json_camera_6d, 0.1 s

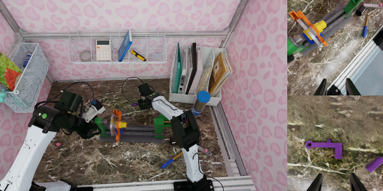R 5 56 1078, -17 14 97, 94 -27 21, 44. L -197 149 722, 48 37 80, 72 36 -60, 29. Camera 979, 0 -57 -82
{"right": {"position": [0.005, 0.056, 1.078], "rotation": [-0.297, -0.951, 0.088, 0.939, -0.274, 0.208], "gripper": 0.044}, "left": {"position": [-0.197, 0.149, 0.722], "rotation": [0.509, -0.856, 0.094, 0.716, 0.359, -0.599], "gripper": 0.029}}

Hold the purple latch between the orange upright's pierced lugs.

{"right": {"position": [0.005, 0.055, 1.084], "rotation": [-0.298, -0.951, 0.085, 0.940, -0.277, 0.196], "gripper": 0.043}, "left": {"position": [-0.198, 0.149, 0.723], "rotation": [0.509, -0.856, 0.094, 0.716, 0.359, -0.599], "gripper": 0.029}}
